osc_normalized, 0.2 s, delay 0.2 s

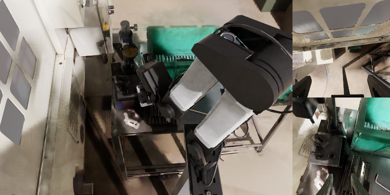R 140 -438 154, 20 -71 -68, -96 -29 2, 30. L 272 232 471, 49 -1 -87, -1 -100 0, 92. Camera 157 5 776, -1 -54 -84, -100 0 1

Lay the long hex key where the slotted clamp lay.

[-0.155, -0.022, -0.097, 0.098, 0.076, 0.155, 0.34, 0.000, 0.000, 0.000, 0.000, 0.000, 0.000, -1.00]
